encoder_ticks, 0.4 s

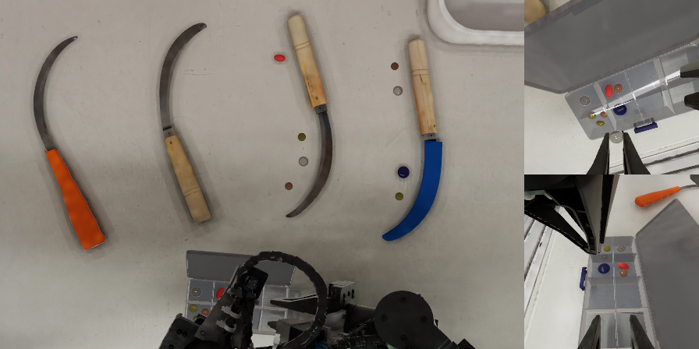R joints 42 92 7 50 -36 -25, 141 -45 33, 9 88 -47, 100 -9 3, 25. L joints -70 95 58 -48 -10 -42, 128 38 54, 18 -3 -98, -46 -89 -6, 12. Camera 277 0 676, 7 -3 -100, 0 -100 4
2526,3094,2123,2622,1638,1763,25,1255,3126,2707,1504,1938,1571,12

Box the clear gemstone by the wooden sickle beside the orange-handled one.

2526,3094,2123,2622,1638,1763,24,1213,3121,2674,1586,1877,1443,6
